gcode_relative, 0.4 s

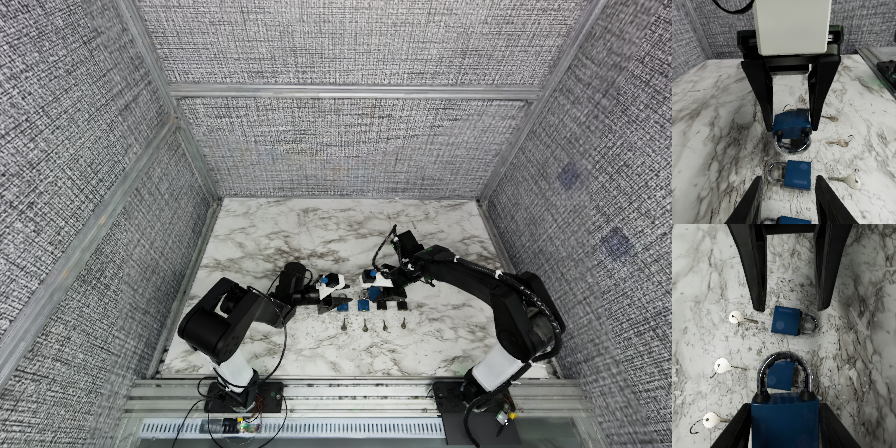R 266 -57 87, -6 62 -79, 99 14 4, 46. L 258 29 100, 16 -95 -26, -99 -15 -8, 37. Camera -119 68 887, 64 -1 -77, 0 -100 1

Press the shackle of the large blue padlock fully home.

T1 G91 G1 X1.1 Y4.8 Z0.8 A-2.0 B1.3 C-8.3 S0.0
T2 G91 G1 X-0.5 Y0.3 Z0.0 A9.7 B-29.8 C-9.4 S38.1
